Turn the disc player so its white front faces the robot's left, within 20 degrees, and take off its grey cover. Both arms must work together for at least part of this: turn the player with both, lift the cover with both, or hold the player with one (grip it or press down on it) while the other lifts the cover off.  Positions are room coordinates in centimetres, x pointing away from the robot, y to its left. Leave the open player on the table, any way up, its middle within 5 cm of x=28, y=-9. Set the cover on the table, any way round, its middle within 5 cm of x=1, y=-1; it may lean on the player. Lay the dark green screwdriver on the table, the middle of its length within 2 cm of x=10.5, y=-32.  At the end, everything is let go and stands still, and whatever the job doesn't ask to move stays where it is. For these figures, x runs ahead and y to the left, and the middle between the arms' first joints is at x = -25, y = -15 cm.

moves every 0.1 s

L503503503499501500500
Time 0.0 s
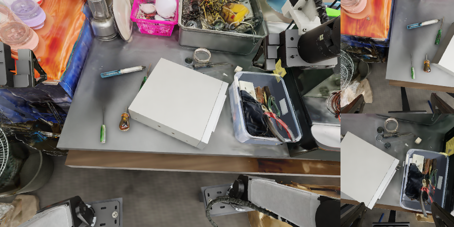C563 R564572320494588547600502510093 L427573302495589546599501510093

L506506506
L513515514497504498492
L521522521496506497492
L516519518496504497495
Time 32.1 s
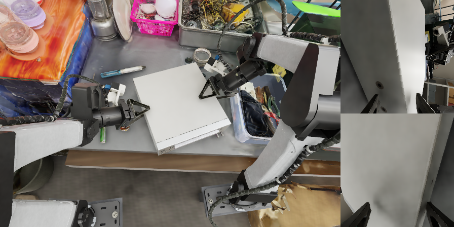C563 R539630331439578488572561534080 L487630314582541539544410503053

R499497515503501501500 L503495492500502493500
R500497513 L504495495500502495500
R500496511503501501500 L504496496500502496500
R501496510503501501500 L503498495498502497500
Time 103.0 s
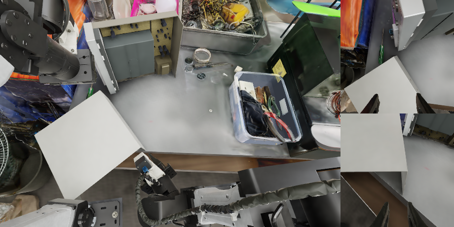C563 R488639279451540577578481559028 L449590318495589545599499512053

R502498501
hold
hold
hold
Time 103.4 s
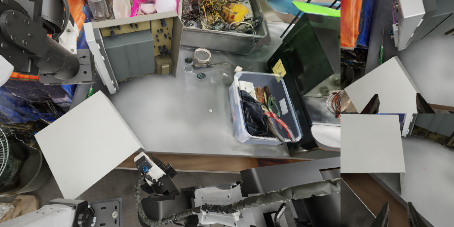C563 R488639279451540578579481559028 L449590318495589545599499512053

hold
hold
R499501505
R498502511
R496503516501499500500
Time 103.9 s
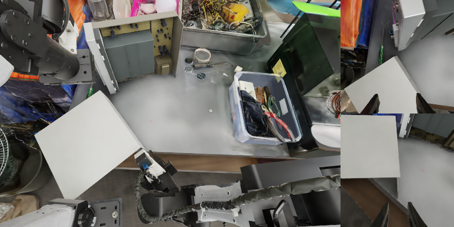C563 R488638281453539579580480557028 L449590318495589545599499512053

R493505515
R490507512500496499500
R487506511499496500500
R485504509499495501500
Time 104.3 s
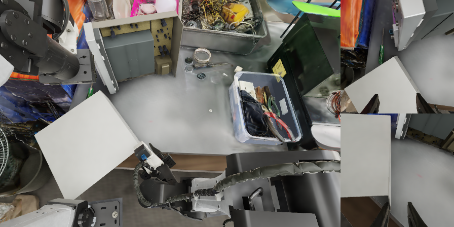C563 R487639288455538581580478555028 L449590318495589545599499512053

R483503508499495502500
R482501506498495502500
R485501502498496502500
R486502501498496502500
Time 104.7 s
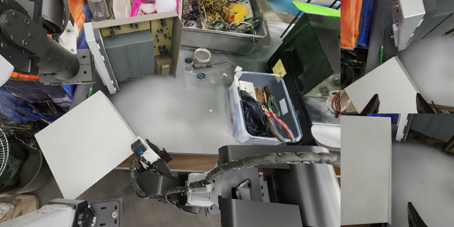C563 R485639291454538580580478556028 L449590318495589545599499512053

R488503501498496501500
R489504504498497501500
R488504504498497501500
R489504502498496501500
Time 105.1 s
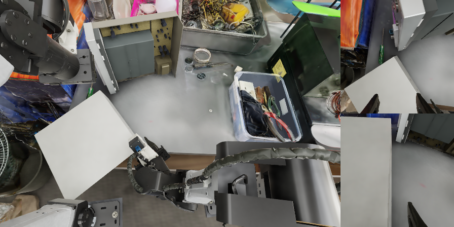C563 R483638293454538580580478556028 L449590318495589545599499512053

R490504499499496501472
R492504498499496502472
R494503498499498502489
R497504499
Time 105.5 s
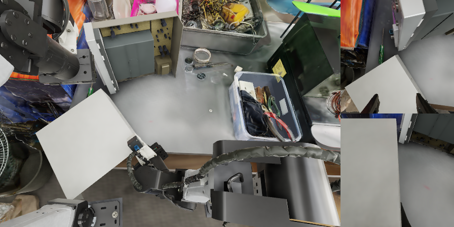C563 R481639293452538579579481558001 L449590318495589545599499512053

R498504499
R498504499
R498503499
R499503499
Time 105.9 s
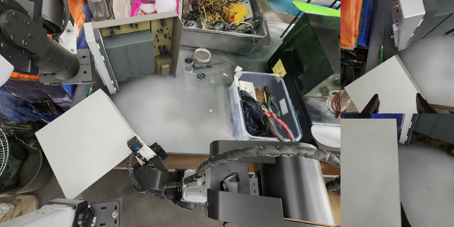C563 R481639293451537579579481558001 L449590318495589545599499512053

R499503499
R500503499
R500503499
R501503499
R501503499
R501503499
R501503499
R501503499
R501503499
R501503499
R501503499
R501502499
R501502499
R501502499
R501502500
R501502500
R501501500498500501499
R501499501497500504499
R503499501494500508499
R504498502492501511499
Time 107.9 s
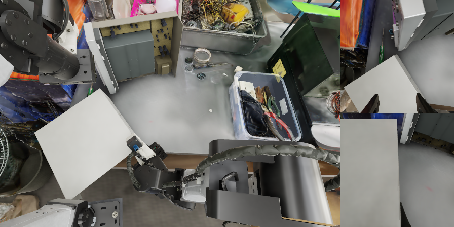C563 R480639293450538578579482559001 L449590318495589545599499512053

R506497502490502514499
R506497502488503517499
R507496502487504519499
R507496502486505521499
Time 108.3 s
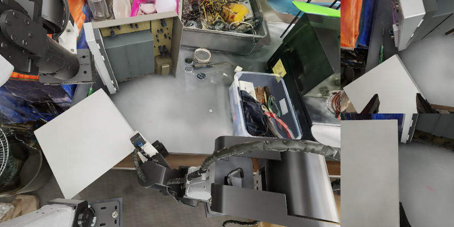C563 R481639294447539575579489561001 L449590318495589545599499512053

R506496501487506519499
R505496501488507518499
R505496501490506516499
R504496501491506514499
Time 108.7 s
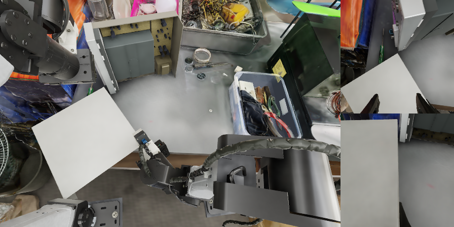C563 R482639294446539574580496560001 L449590318495589545599499512053

R504496501492505513499
R504496501493505512499
R504496501493505512499
R503496501493505511499
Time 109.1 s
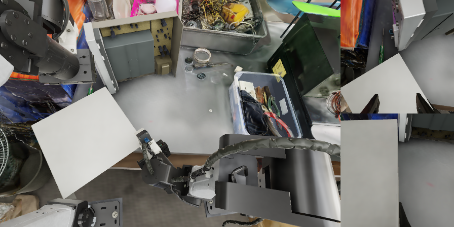C563 R483639294446540574581500559001 L449590318495589545599499512053

R501496501494504510499
R500496501496504508499
R499496501497503506499
R499496501499502505499
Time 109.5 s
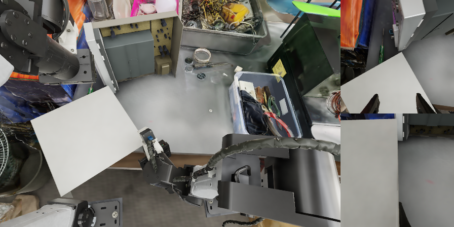C563 R483639294445540573582507557001 L449590318495589545599499512053

R498496501500501503499
R498497501
R498497501
R498497501
R498497501
R498497501
R498497501
R498497501
R498497501
R498497501
R498497501
R498497500
R498497500
R498497500
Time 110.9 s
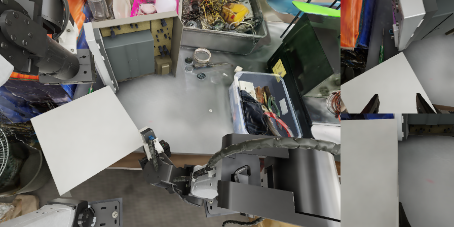C563 R483639294445540573582509557001 L449590318495589545599499512053

R498497501
R501497500500501501499
R504497499500502502499
R509496498500504502499
R513495497499506502499
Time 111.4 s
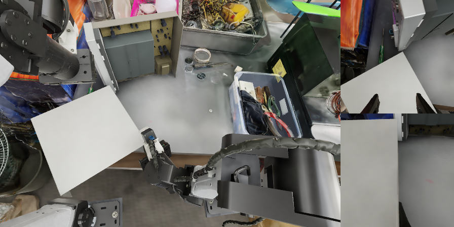C563 R484639294445540574582509556001 L449590318495589545599499512053

R519493497499509502499
R523491497498511502499
R526489497497512503499
R529488497496513504499
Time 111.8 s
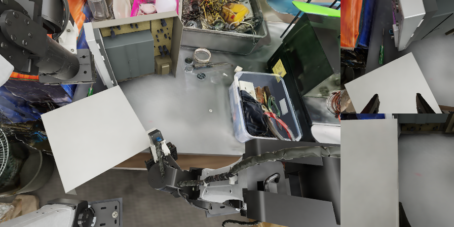C563 R489638292450542576585508552001 L449590318495589545599499512053

R533486498496514504499
R535484499496514504499
R537482501495514504499
R538481502495514503499
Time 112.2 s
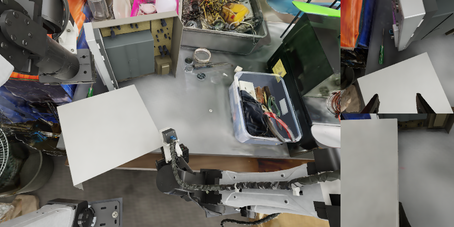C563 R500635291457547577590512543001 L449590318495589545599499512053

R539479505494512503499
R541478506494511502499
R542477509494510502499
R540477509494508502499
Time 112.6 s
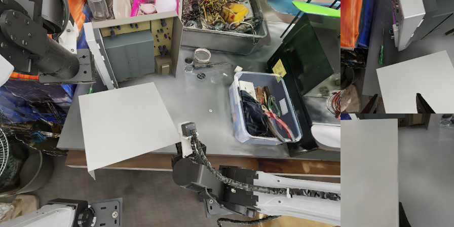C563 R513631292464553577593515533001 L449590318495589545599499512053

R538476509494505501499
R535475508494503500499
R533473507494499498499
R531472506494497498499
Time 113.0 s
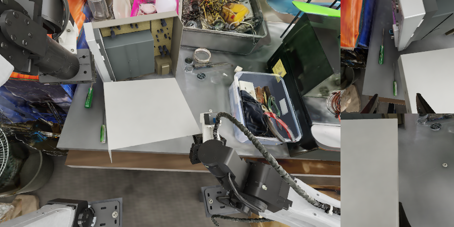C563 R528627297472559575596517522001 L449590318495589545599499512053

R529473506495495498499 L501504499499499500500
R527474506496493498499 L501508498
R522474507498491498499 L503518495496497499505
R518475507499489498499 L504529492494496499505
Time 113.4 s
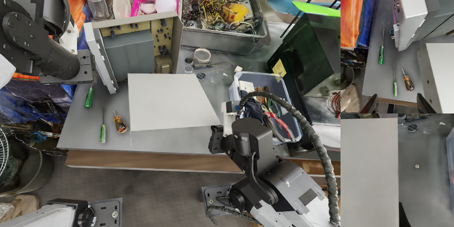C563 R543623301481566573598515513001 L448592318495589545599499513056

R513477507501488498499 L506540488491493498500
R509478508501487498499 L507546487490492498500
R499480505502486499499 L507534490493494498500
R497480505503488500499 L506533491494494498500
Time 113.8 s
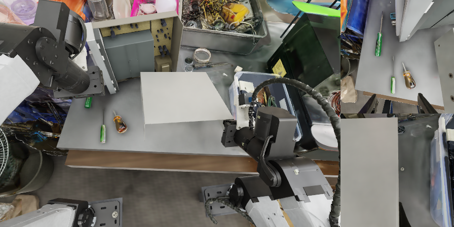C563 R551621304484569571599511512001 L450603315494593536598499519057

R497482505503489501499 L506530492495494499500
R497482506503490502499 L507532491494494499500
R495482505504492502499 L505524492495495499500
R492483503504492502499 L504522493495495499500
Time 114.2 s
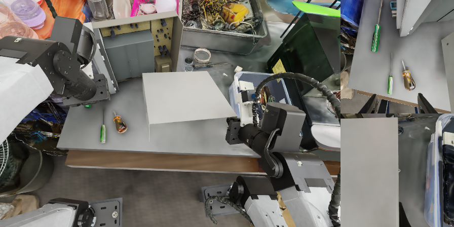C563 R554621306483569570599509515001 L451610314493594533597499524057

R491483502504493502499 L503520492495496499500
R491483502504493503499 L504522491494497500500
R492483502504494503499 L504521491494497500500
R492483502504494503499 L504519491495498500500
